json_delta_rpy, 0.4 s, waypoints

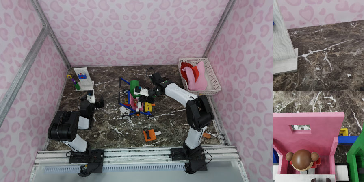R 320 -24 136, 1 71 -70, 100 -1 0, 12. L 376 288 107, 97 -4 -24, -6 -100 -6, 95. Camera -178 11 986, 55 -1 -83, -2 -100 0

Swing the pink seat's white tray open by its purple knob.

{"right": {"position": {"x": -3.0, "y": -17.9, "z": 1.1}, "rotation": {"roll": 0.1, "pitch": 0.0, "yaw": -19.7}, "grip": 0.09}}
